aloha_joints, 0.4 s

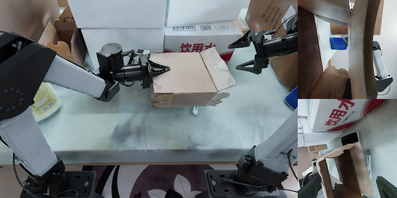R joints -26 105 89 -68 -52 4, 382 -317 198, 40 68 -62, -25 -57 -79, 92. L joints -31 104 45 56 48 -91, 318 -59 198, 18 -98 -3, 5 -2 100, 2. Camera -89 3 558, 61 0 -79, -1 -100 0
[-0.545, 1.809, 0.789, 0.981, 0.845, -1.581, 0.02, -0.448, 1.833, 1.562, -1.187, -0.902, 0.074, 1.00]

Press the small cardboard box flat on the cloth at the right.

[-0.731, 2.122, 1.173, 0.923, 0.656, -1.574, 0.00, -0.519, 1.831, 1.862, -1.470, -0.488, -0.261, 1.00]
